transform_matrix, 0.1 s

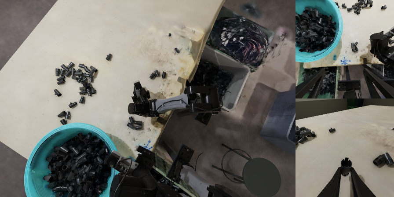R 447 -70 66, 72 -55 -43, -62 -78 -3, 23. L 271 228 316, 45 -2 -89, -2 -100 1, 92. Camera 288 80 848, 9 -15 -98, -87 -50 0
right matrix: 0.320 -0.620 0.716 0.447 -0.282 -0.784 -0.553 -0.070 0.904 -0.026 -0.426 0.066; gripper: 0.023
left matrix: 0.891 -0.018 0.454 0.271 -0.012 -1.000 -0.016 0.228 0.454 0.008 -0.891 0.316; gripper: 0.092

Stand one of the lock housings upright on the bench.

right matrix: 0.212 -0.638 0.740 0.456 -0.202 -0.770 -0.606 -0.055 0.956 -0.021 -0.292 0.049; gripper: 0.010
